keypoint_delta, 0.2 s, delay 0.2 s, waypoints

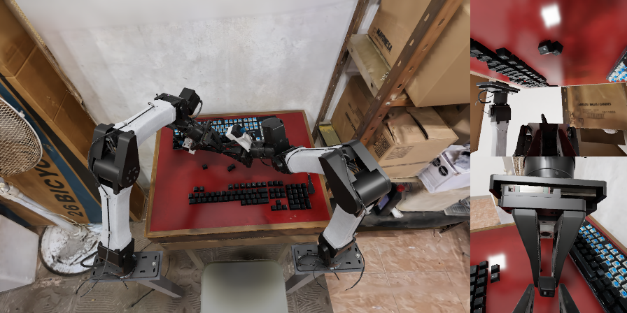R -36 725 500, -90 34 26, 27 -4 96, 26. L -62 731 507, 73 65 -21, 27 1 96, 16. Camera 853, -1 84 54, 100 1 0

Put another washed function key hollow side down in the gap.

R500501499503498512498499491 L500500501499500494501500502
